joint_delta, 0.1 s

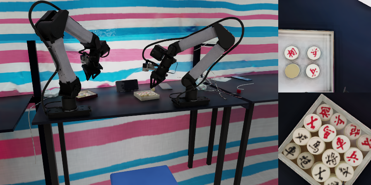R joints 51 51 27 -37 1 4, 139 -141 77, 32 37 -87, 73 -68 -2, 34. L joints -40 72 46 -46 -28 -66, 245 206 117, 52 18 -83, 47 -87 11, 31. Camera -940 205 377, 93 -23 -29, -24 -97 0

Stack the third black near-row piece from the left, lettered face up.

R508493487509512501499 L500500500500500500499
